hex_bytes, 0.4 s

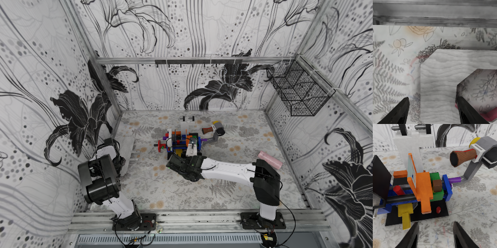R 28 726 415, 11 52 84, 99 0 -14, 47. L -402 865 366, -23 97 -3, -3 3 100, 62. Camera 895, 0 77 64, 100 1 0

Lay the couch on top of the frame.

8008008008008008008128047FD8927F77FD803564
